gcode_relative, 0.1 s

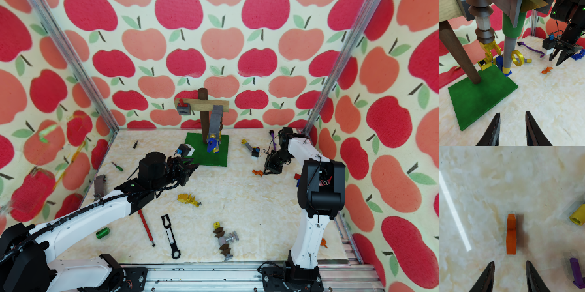R 416 -277 63, 11 32 -94, 95 -32 1, 36. L 343 45 220, 69 -62 -37, -70 -71 -10, 29. Camera -59 -56 798, 65 0 -76, 0 -100 0

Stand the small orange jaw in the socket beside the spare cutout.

T1 G91 G1 X1.0 Y2.1 Z-4.3 A0.0 B0.0 C0.0 S37.2
T2 G91 G1 X0.0 Y0.0 Z0.0 A0.0 B0.0 C0.0 S28.5
